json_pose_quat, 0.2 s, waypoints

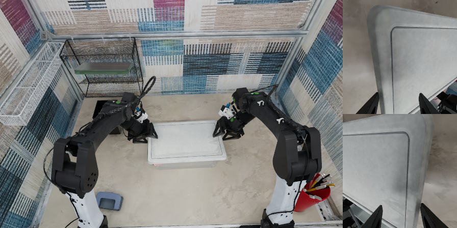R 357 -171 130, -3 50 -86, 1 -86 -51, 52. L 352 125 135, 2 -51 -86, 4 -86 51, 53. Camera -117 30 872, 63 0 -77, -2 -100 -2
{"right": {"position": [0.357, -0.171, 0.130], "rotation": [0.262, -0.965, -0.007, 0.015], "gripper": 0.052}, "left": {"position": [0.352, 0.125, 0.135], "rotation": [0.267, 0.964, 0.021, 0.005], "gripper": 0.053}}

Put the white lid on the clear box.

{"right": {"position": [0.352, -0.160, 0.137], "rotation": [0.295, -0.956, -0.015, 0.003]}, "left": {"position": [0.347, 0.110, 0.140], "rotation": [0.297, 0.955, 0.001, 0.010]}}
